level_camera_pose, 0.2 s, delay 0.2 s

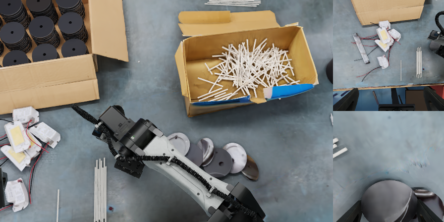R -77 1051 257, -8 99 14, 41 -9 91, 75. L -347 760 135, -1 90 44, 100 -2 5, 94. Camera 1071, 0 94 33, 100 0 0
R481763314492599514541491591075 L413690284499590544600498505094

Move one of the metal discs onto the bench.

R481755314490599514541491591033
